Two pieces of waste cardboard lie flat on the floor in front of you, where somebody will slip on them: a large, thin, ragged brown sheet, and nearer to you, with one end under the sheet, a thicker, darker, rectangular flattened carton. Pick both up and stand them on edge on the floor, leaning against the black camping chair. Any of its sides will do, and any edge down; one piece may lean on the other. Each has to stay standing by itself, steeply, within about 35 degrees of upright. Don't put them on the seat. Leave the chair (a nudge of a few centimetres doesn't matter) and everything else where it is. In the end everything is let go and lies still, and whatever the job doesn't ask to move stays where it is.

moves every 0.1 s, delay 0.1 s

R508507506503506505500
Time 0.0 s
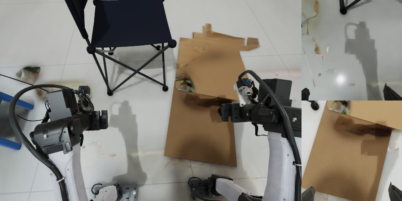C562 R577637312497587548600499508092 L442636307498586551600500503092

R517514511506512509500
R522517514508516514500
R519515512509517516500
R517513513510517518500
R516513513511517519500
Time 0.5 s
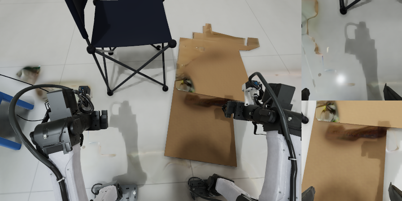C562 R586645318498584555599509490092 L442636307498586551600500503092

R516513513511518519500
R516513513511518519500
R516512513511518519500
R517512513510518520500
R517512513510518520500
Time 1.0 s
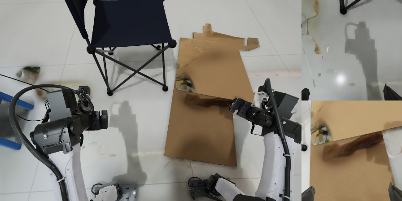C562 R597654325498574567590530469092 L442636307498586551600500503092

R518513515510518520500
R518517515509518520500
R519520515508518521500
R520521515508519521500
R521521515508519521500
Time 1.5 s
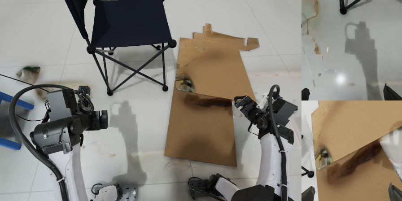C562 R607661331503563577573551455092 L442636307498586551600500503092

R521521515508519522500
R522522515508519522500
R522523515508519522500
R523523514508519522500
R524524513508520521500
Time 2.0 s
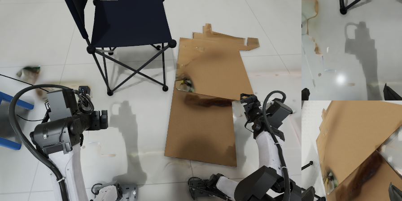C562 R617669339511553584548571449092 L442636307498586551600500503092

R526524513507521521500
R527524513507521521500
R529524513507522520500
R529525513508522520500
R529526513508522520500
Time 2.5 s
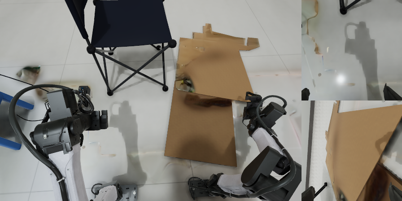C562 R627678346520546587518585451092 L442636307498586551600500503092

R529530514508521519500
R529532515509521518500
R521523511507515513500
R515520511506511509500
R512514513507507504500
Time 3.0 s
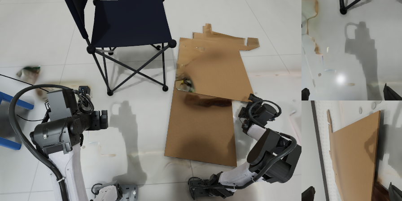C562 R636690351532542585490590458092 L442636307498586551600500503092

R510516513506505503500
R506516512504503502500
R504511512504502500500
R503506512504501499500
R501505512504501499500
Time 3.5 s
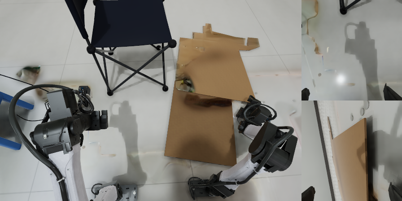C562 R639698353536539585485592464092 L442636307498586551600500503092

R500501511503500499500
R500501511503500499500
R500502510503500499500
R500505510
R499508510
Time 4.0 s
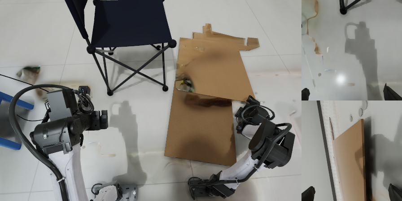C562 R640700354537536586486593467092 L442636307498586551600500503092

R499508509
R498508508
R498507507
R498507506
R498507506
R498507506
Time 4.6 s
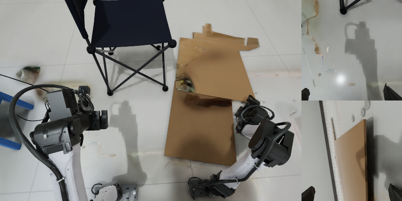C562 R640700355537534586487594469092 L442636307498586551600500503092

R498507505
R497507502
R497507501
R497507499
R497507499
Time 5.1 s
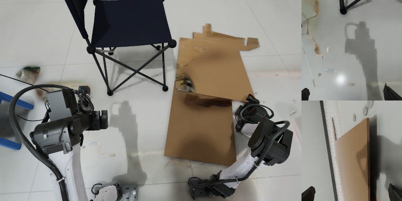C562 R641700357538533587487594469091 L442636307498586551600500503092

R498507499
R498506499
R498506499
R498506498
R498506499
R498506499
R498506498
R498502502500499501500
R498497505
R499496514501499500500
R501496521502499499500
R501496517
R503496515
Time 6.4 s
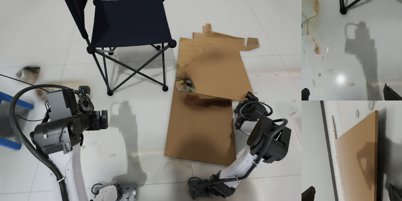C562 R641700361537533587488594469091 L442636307498586551600500503092

R504496514502501500500
R505496515
R504497510
R504497508
R504497507502501499500
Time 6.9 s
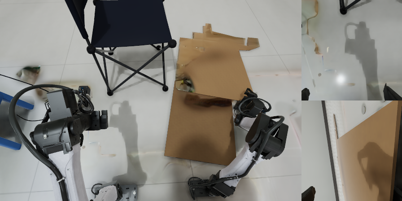C562 R641700367536532588488595471091 L442636307498586551600500503092

R504497508
R504497508
R504497509
R503497507
R503498504
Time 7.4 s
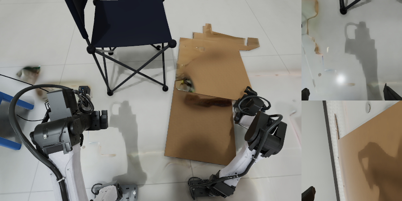C562 R642700370537530588488595472091 L442636307498586551600500503092

R502497502
R502497501
R502498501
R502498501
R502498501
R502498501
R502498501
R502498501
R502498501
R502498501
R502498501
R502498501
R501493500503500496460
R499489498506499492460
R498477498509499489460
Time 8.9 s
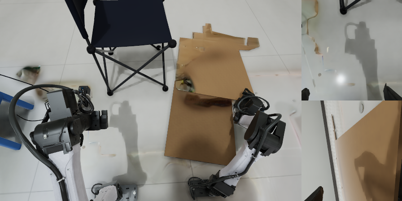C562 R642702370537532587487595470070 L442636307498586551600500503092

R497464498511498486460
R497462498512498485460
R496463498512498484479
R494471496508498485492
R492485492503498485500
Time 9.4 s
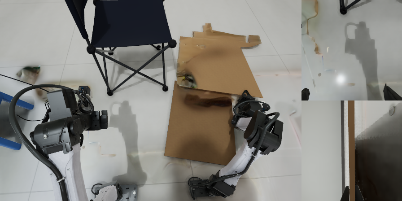C562 R642695370540512591501599486005 L442636307498586551600500503092

R490468494504498482500
R487450497505498480500
R483429501505498475496
R485430502504497475496
R482415505505497471496
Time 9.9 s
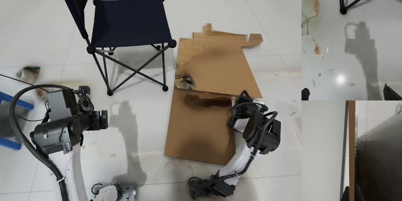C562 R639693369541508591507599487004 L442636307498586551600500503092

R477411507504496470497
R479423506504497473497
R477415508505496471497
R482430506505496476497
R477420517505494473497
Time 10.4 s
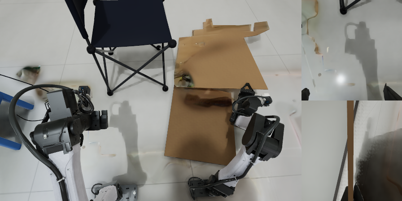C562 R635676371541501591525596487004 L442636307498586551600500503092

R479429516505495475497
R472418523505493472497
R476428516505494475497
R471419523505493472497
R475430515505493476497
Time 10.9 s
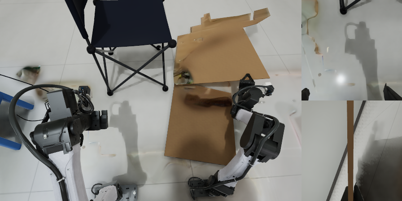C562 R631664379538498592537592487004 L442636307498586551600500503092

R470421522505492473497
R474432514505493476497
R467422521505492473497
R472434514505493477497
R467425521505491474497
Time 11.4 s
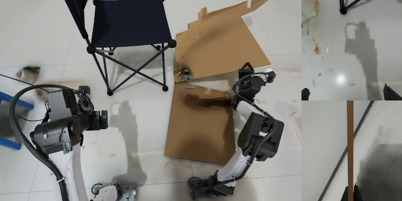C562 R626651389534494594550586488004 L442636307498586551600500503092

R460422527506490472497
R464432521506491475497
R458435523507489474497
R455434526506488474497
R447428532507487471497
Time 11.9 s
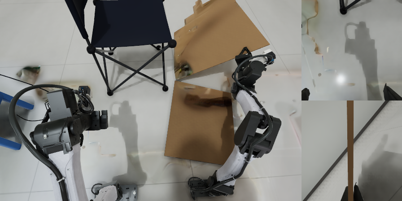C562 R619637399526490596565575490004 L442636307498586551600500503092

R453441520507489476497
R449442518507488475497
R447440520507487474497
R443441516508486472497
R439447509509485472497
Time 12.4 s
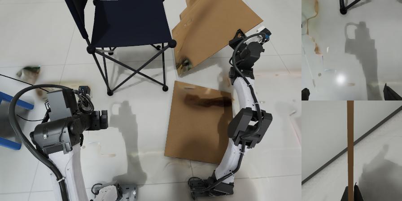C562 R605620414513485598582557498004 L442636307498586551600500503092

R443452502508486475497
R443456499508486475497
R441459497508486476497
R443464496508487477497
R441468492508487478497
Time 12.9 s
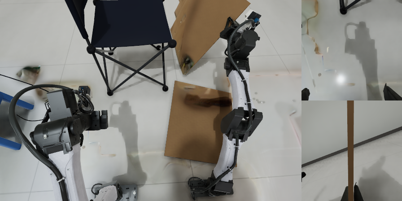C562 R591610418500481598593536507004 L442636307498586551600500503092

R440472488509487478497
R443475487508488479497
R442478484508489479497
R441480480508489479497
R442482478508490479497
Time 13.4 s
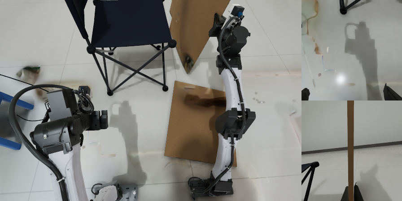C562 R571605418485478596598510518004 L442636307498586551600500503092

R443486475507491480497
R446489473507493481497
R458490476506494485497
R462492476504495486497
R467492476503496488497
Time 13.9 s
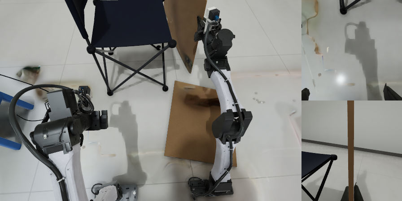C562 R552605414473478594596487524004 L442636307498586551600500503092

R474492478503497490497
R479491479501498492497
R484491481500498494497
R490488482500499497497
R493489482499499498497
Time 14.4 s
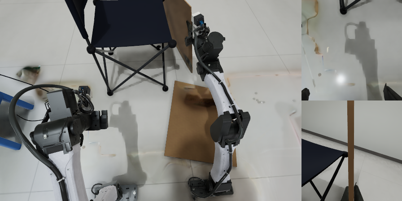C562 R540608410466481592592471528004 L442636307498586551600500503092

R496489481
R499488482499499500497
R500488483
R501488482
R500489482
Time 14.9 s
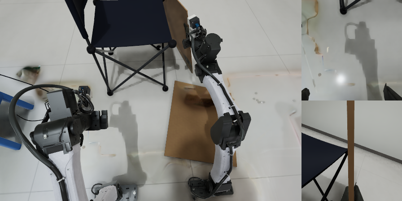C562 R537610409466484592591468528004 L442636307498586551600500503092

R499491482500499501497
R499492482
R499492483
R500491485
R500490487
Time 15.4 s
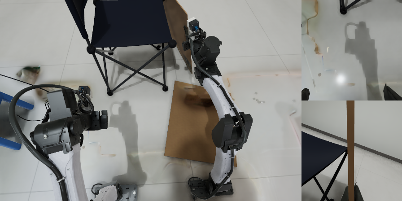C562 R537611406467484593591468527004 L442636307498586551600500503092

R500490487
R500490487
R500490487
R499489489
R499488491500497502497
